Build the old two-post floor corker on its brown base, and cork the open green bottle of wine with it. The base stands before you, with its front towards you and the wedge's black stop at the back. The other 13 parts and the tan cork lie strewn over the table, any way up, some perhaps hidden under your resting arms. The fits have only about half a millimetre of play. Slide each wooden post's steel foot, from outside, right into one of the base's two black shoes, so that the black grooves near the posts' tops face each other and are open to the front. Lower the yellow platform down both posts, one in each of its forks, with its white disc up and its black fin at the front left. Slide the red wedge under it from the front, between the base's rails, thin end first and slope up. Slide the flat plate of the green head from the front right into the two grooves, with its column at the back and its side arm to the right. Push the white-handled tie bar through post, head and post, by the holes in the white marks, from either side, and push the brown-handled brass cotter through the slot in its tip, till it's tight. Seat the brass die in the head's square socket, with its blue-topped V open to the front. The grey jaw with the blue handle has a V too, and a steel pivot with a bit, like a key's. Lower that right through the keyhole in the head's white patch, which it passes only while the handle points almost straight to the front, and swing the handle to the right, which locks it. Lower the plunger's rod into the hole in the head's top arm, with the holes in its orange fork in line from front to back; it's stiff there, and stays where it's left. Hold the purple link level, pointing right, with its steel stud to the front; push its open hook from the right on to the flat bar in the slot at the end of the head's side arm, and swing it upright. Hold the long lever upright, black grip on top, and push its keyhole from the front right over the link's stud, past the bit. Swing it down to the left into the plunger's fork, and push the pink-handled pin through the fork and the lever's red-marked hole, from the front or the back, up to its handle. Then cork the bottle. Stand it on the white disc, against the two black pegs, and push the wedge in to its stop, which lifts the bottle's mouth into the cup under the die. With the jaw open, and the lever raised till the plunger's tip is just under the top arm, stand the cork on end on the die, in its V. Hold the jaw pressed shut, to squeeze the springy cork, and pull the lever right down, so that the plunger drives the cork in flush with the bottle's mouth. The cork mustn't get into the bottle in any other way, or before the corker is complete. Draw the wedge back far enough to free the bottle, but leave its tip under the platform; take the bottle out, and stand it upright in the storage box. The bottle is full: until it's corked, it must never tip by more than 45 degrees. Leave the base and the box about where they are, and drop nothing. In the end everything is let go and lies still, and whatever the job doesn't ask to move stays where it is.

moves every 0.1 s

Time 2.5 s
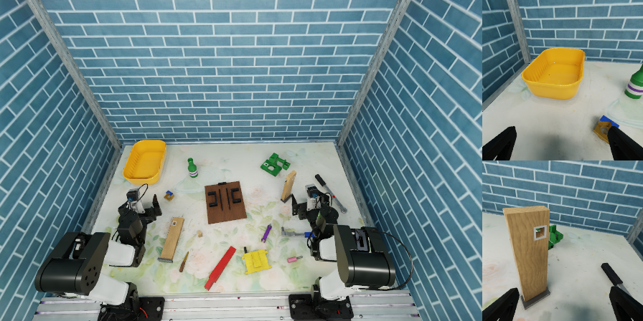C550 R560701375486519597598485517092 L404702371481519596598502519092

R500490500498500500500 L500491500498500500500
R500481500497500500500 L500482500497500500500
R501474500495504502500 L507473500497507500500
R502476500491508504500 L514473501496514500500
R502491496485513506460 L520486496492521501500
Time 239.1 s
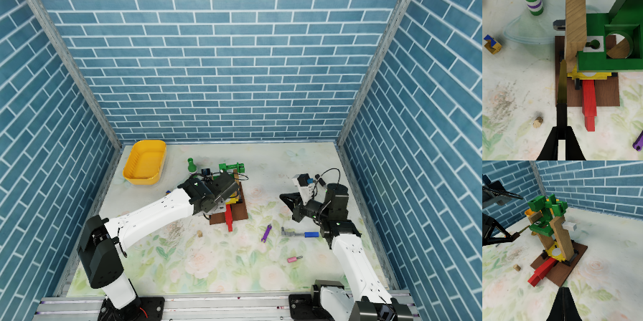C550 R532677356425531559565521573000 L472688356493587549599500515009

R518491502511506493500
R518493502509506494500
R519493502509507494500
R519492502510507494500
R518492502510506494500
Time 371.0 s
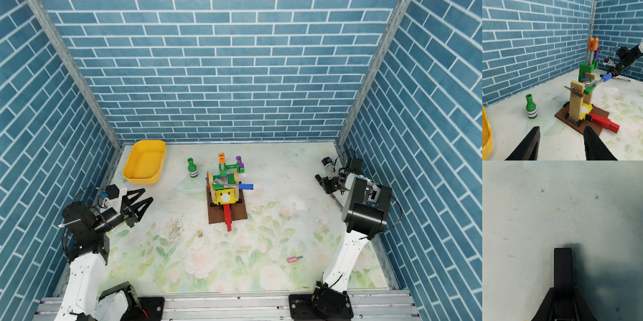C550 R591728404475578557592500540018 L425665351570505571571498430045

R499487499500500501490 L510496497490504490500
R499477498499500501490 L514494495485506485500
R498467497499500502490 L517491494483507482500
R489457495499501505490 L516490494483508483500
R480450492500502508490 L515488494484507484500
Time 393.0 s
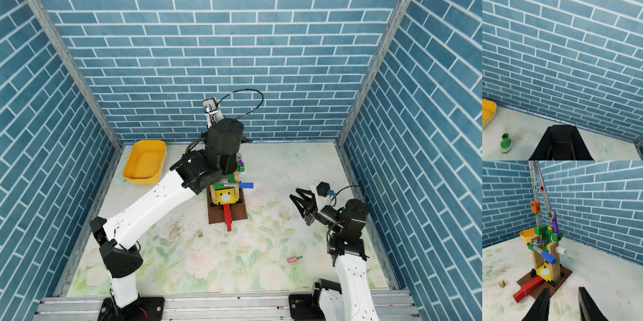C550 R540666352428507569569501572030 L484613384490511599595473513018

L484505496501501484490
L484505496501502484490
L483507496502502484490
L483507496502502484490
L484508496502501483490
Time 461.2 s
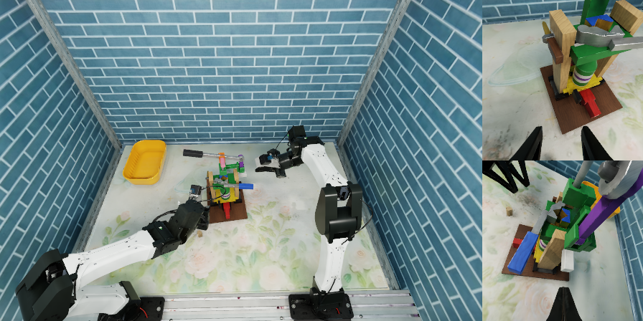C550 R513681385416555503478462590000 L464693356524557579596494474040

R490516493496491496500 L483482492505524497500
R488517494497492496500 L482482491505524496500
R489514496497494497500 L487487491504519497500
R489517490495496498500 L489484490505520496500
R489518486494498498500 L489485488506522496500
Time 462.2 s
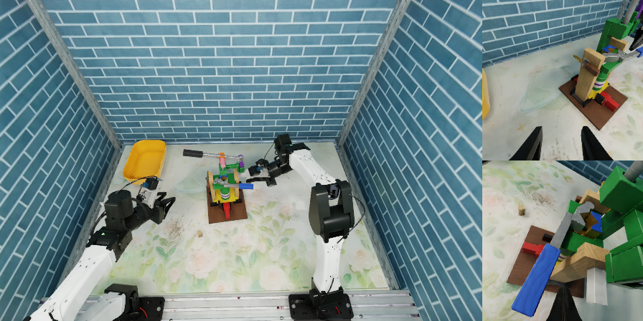C550 R505690379418558494469465588000 L436680359551539577584496446040

R496494473 L484486483507520495500
R494497471498502500500 L485483481509520495500
R492500471498502500500 L485478480510520494500
R490500472497502499500 L497481482508517495500
R488499474 L509483484505515495500
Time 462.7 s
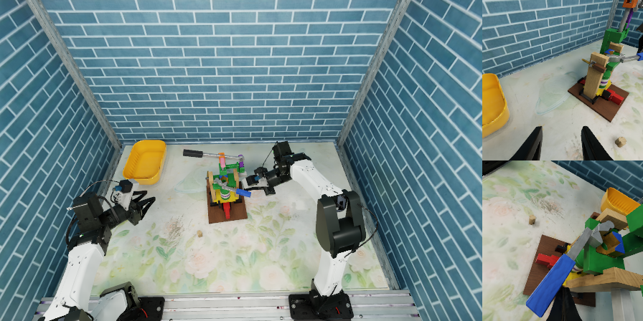C550 R502689368418557495470464588000 L422675357559529575578501438040

R487499476 L518489486502513496500
R487501475 L516492489500510496500
R486501476 L513493491499507497500
R485501477 L512494492498506497500
R489501484 L509495494498504497500
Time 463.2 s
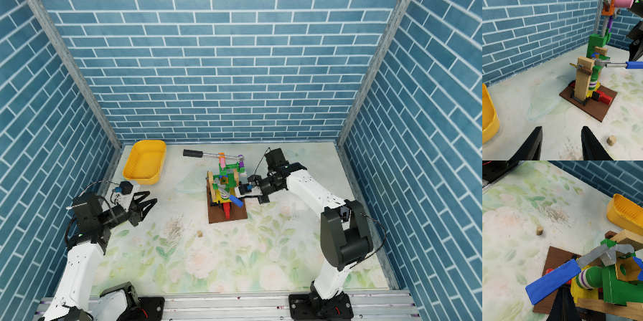C550 R496688359418558495469464588000 L425674354566526570573500432040

R491501487 L506497495499503498500
R492502488 L503498497
R493503487497501499500 L501498499
R492502487
R493501489
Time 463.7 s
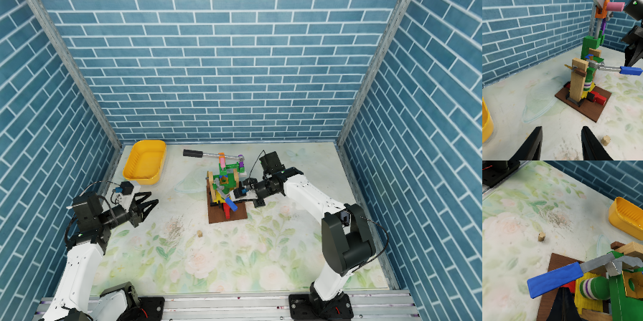C550 R492688356418557495470465588000 L427673353568526569571499430040

R495502490
R496502490
R496502489
R496503488498500499500
R497502490
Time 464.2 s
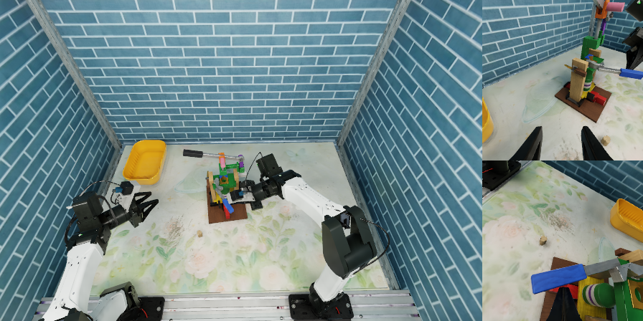C550 R490688354418557495469465588000 L427673353568526569571499430040

R499502492
R501502494
R501502494
R501502494
R501502494
R501502495
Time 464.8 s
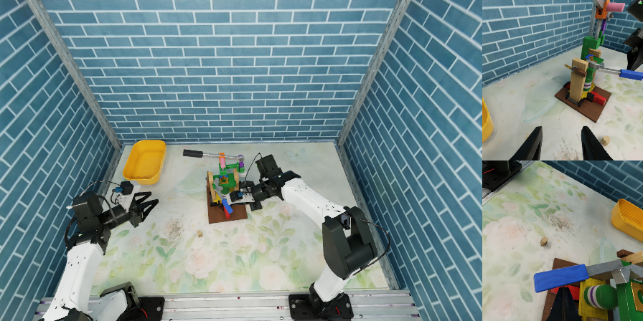C550 R490688354418558495470465589000 L427673353568526569571499430040

R501501496
R501502497
R501502498
R500501498
hold
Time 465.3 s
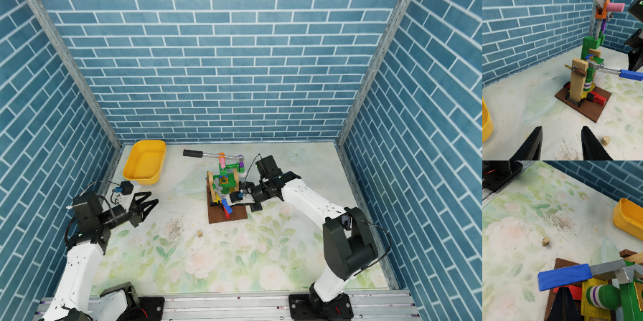C550 R490689353419558494469466589000 L427673353568526569571499430040

hold
hold
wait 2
R506498502
R512496502
R520492507
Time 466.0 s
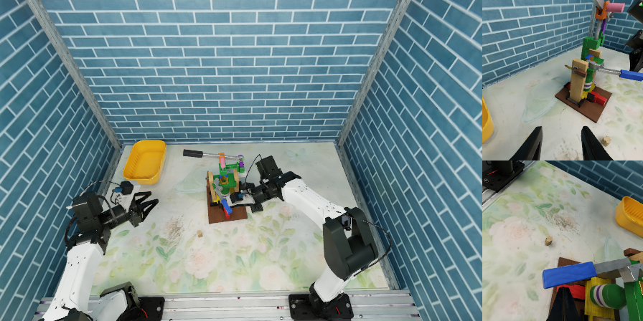C550 R491689352420559493469468590000 L427673354568526569571499430040

R525488512502501501500
R520487512503508504540
R511488506504514506540
R500499493503517507528
R494508490501520506500
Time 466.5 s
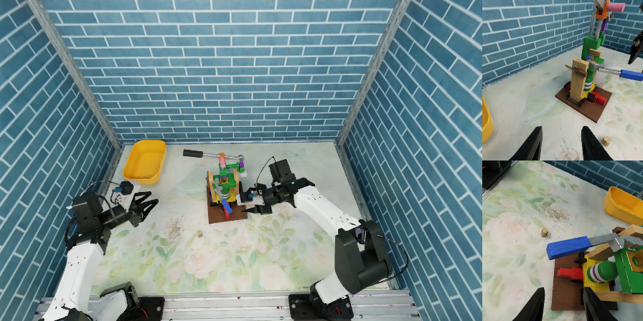C550 R498689351418558505482467593041 L427673354568526569572499430040

R489512489501519505500
R488510492501518505500
R489504497503518507500
R490500501504517508500
R489498504504517508500
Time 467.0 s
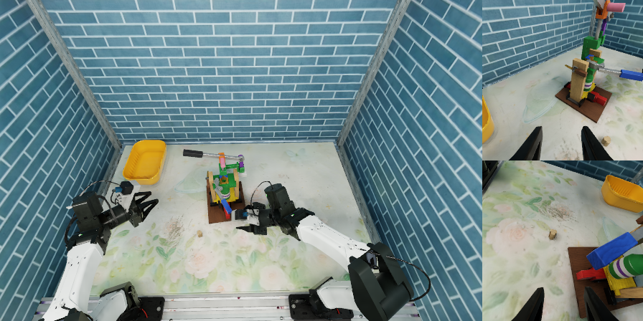C550 R495696341419556517499470595042 L427673354568526569572499430040

R488496506504517509500
R485495508504517510500
R484495509504518511500
R482493510504519513500
R480491510504519515500
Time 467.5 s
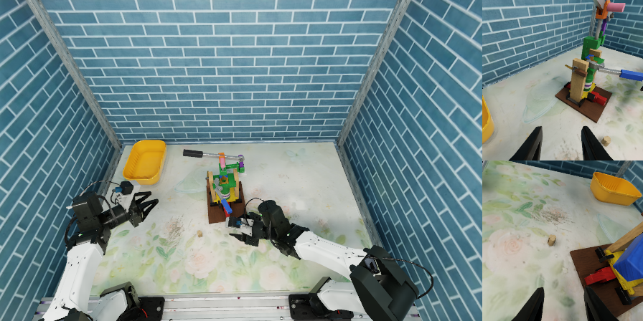C550 R490700337419551530517471594042 L427673354568526569572499430040

R479489510503520517500
R478488511503520518500
R479487512502521520500
R480484513502521522500
R480482514501522524500
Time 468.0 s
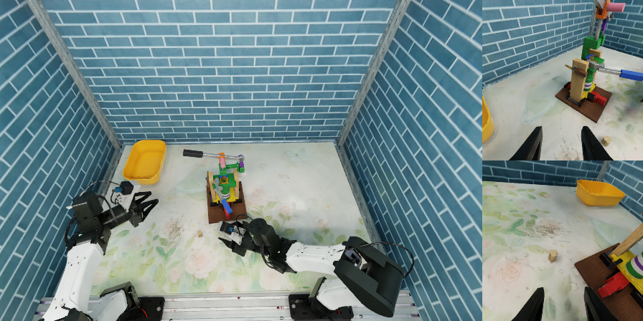C550 R481703334419540543537477590042 L427673354568526569572499430040

R479481513501522526500
R478486510500521526500
R479490508500520526500
R477497511500519525500
R476499515500517523500
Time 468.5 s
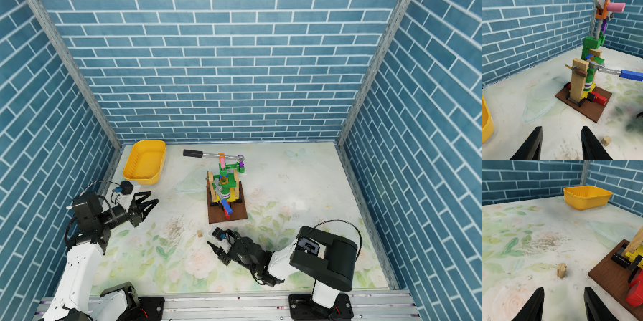C550 R471710332422529556555490583042 L427673354568526569572499430040

R479492517501515521500
R481486520503511519500
R485486520504508516500
R487494518503506511500
R490498515503505508500
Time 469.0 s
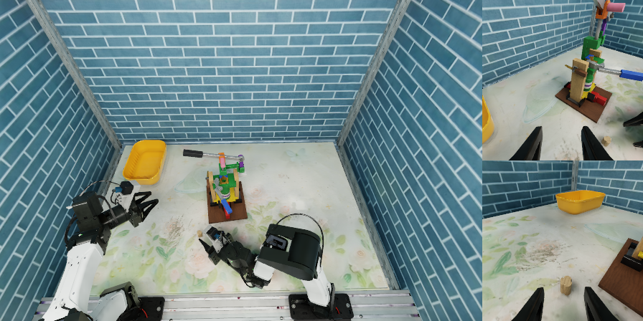C550 R464713336424521562563497578042 L427673354568526569572499430040

R492497514503504507500
R494498513503504506500
R494498512503504506500
R495499512502504505500
R495499512502504505500
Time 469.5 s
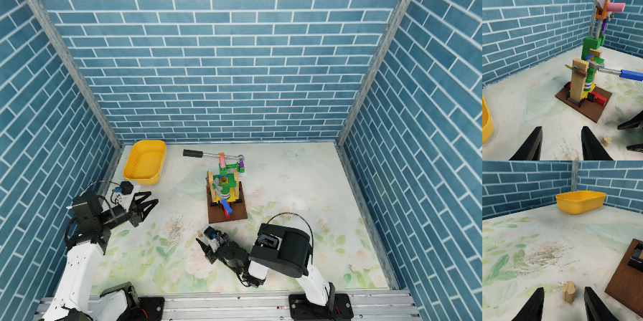C550 R461715337424520562563498578042 L427673354568526569572499430040

R496499512502504505500
R498498511502504504500
R500497511502504504500
R501495510503503504500
R501495510503503504500
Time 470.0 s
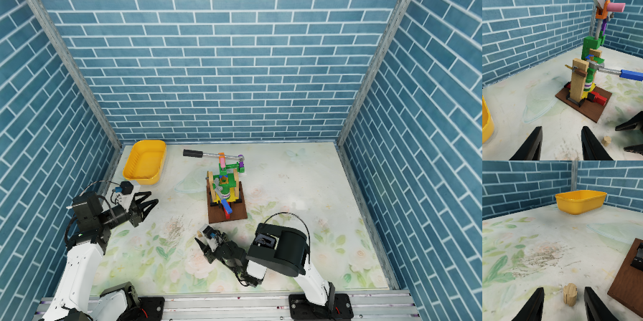C550 R460716338424519562563498577042 L427673354568526569572499430040

R501495509503503504500
R500496508502503504500
R501496507502503503500
R501495505502502502500
R501496503
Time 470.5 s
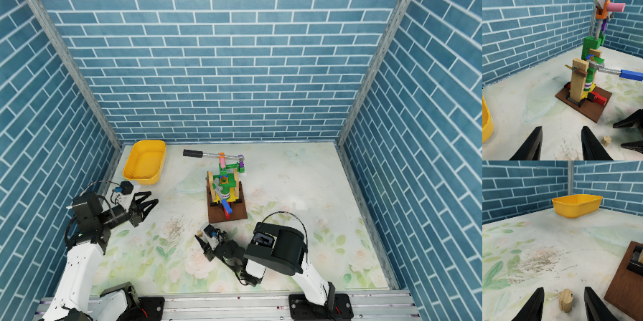C550 R460715340425516564565499576042 L427673354568526569572499430040

hold
hold
hold
R500502500
R500502500
R500502500
R500502500
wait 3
R497505502
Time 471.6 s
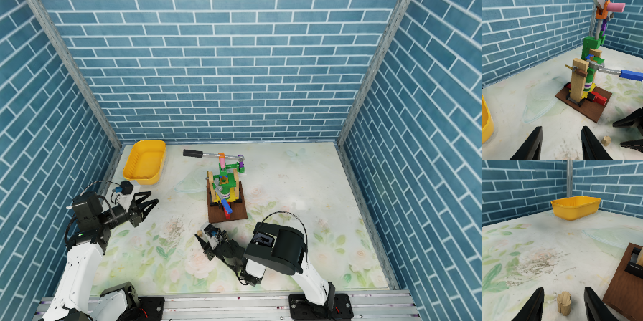C550 R460714341426515565566499575042 L427673354568526569572499430040

R494508504
R493511506500500501500
R493511506
R495505503
R495501502
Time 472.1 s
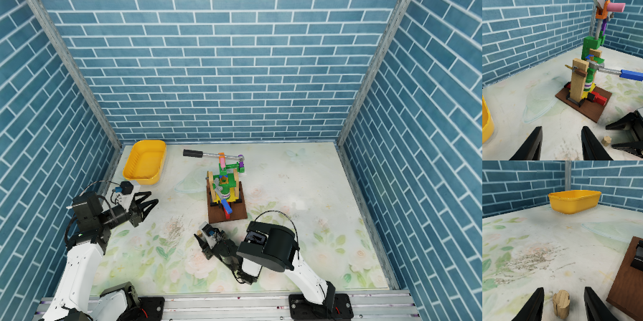C550 R458720343427517566567498575042 L427673354568526569572499430040

R495499501501498503500
R496500500501498502500
R497503499
R497503498
R497501498
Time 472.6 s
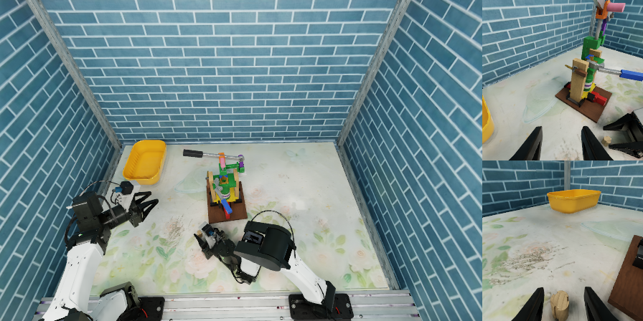C550 R458722344427517566567498574042 L427673354568526569572499430040

R498502498
R498501498
R497500498
R497498497
R497496497
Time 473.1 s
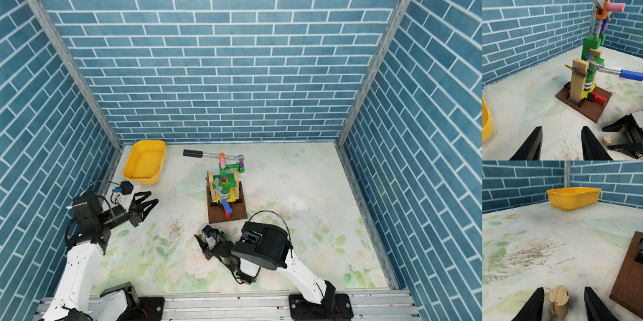C550 R458724344427517566567498574042 L427673354568526569572499430040

R498495497
R498496497
R498496497
R498497497
R499499498
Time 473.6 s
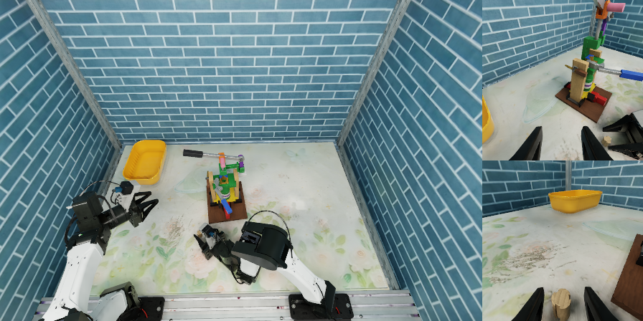C550 R457723344426515566566499575042 L427673354568526569572499430040

hold
hold
hold
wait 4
R501501500499500499495
R501501500499500499495
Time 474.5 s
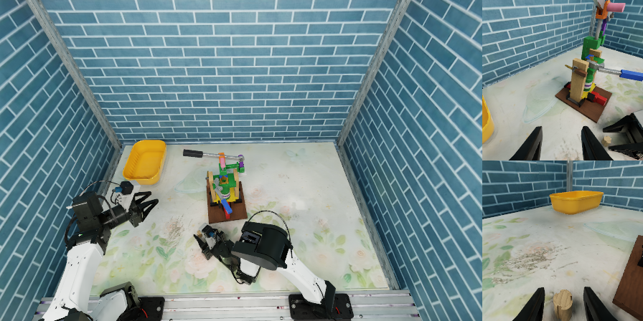C550 R457722344425514565566499575039 L427673354568526569572499430040

R501501500499500499495
R500501500499501499495
R500500500499501500495
R500500500500500500495
R500498501500500500495
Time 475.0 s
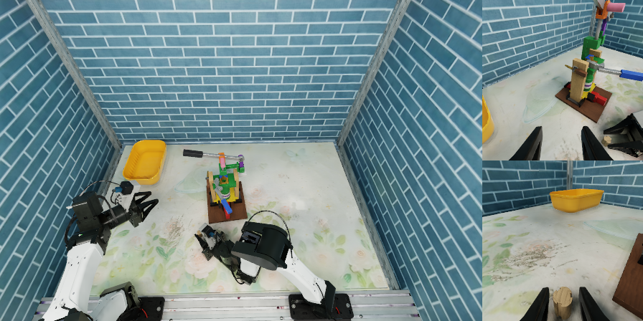C550 R457723343426516565566499575031 L427673354568526569572499430040

R500498500500500500495
R500498500500500500495
R500497500500500501495
R499497500500500501495
R499496500500500501495
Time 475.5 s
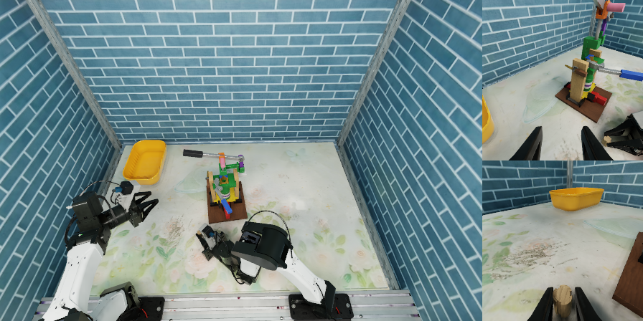C550 R457724343426516565566498575022 L427673354568526569572499430040

R499496500500500501495
R499496501500500501495
R499496501500500501495
R499497500500500501495
R499498500500500501495
